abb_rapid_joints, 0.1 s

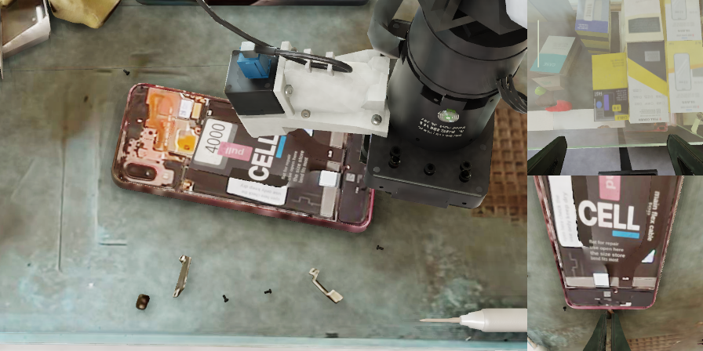R joints 19 113 76 -54 1 -58, 335 -200 20, -1 -2 -100, 97 -23 0, 6. L joints 12 76 98 -84 7 11, 275 347 305, 47 -2 -88, -2 -100 1, 92. Camera 2 -4 700, 44 -15 -89, -7 -99 13
T_ROB_R: MoveAbsJ [18.5,112.9,76.4,-54.1,0.8,-58.2], vmax, fine, tool0;
T_ROB_R: g_MoveTo 6.3;
T_ROB_L: MoveAbsJ [11.7,76.4,97.8,-83.7,6.6,11.1], vmax, fine, tool0;
T_ROB_L: g_MoveTo 92.2;

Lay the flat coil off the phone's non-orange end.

T_ROB_R: MoveAbsJ [17.8,110.3,76.0,-53.5,0.0,-59.6], vmax, fine, tool0;
T_ROB_R: g_MoveTo 1.8;
